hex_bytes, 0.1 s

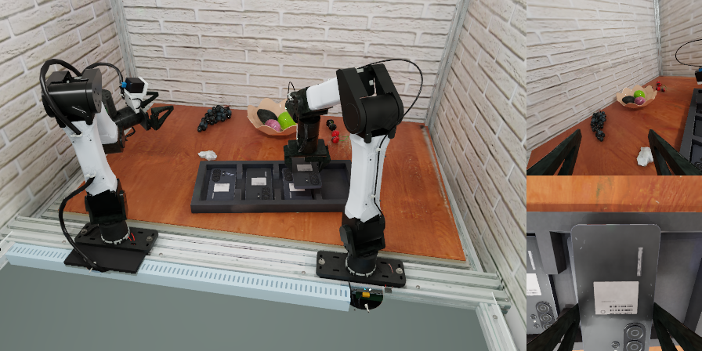R 123 632 895, 3 98 18, 100 -3 2, 78. L -300 477 1023, 73 -10 68, 68 24 -69, 76. Camera 701, 0 59 81, 100 0 0

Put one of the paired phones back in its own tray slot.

7CA9107EE8057BA80A98F80080080080080080029F
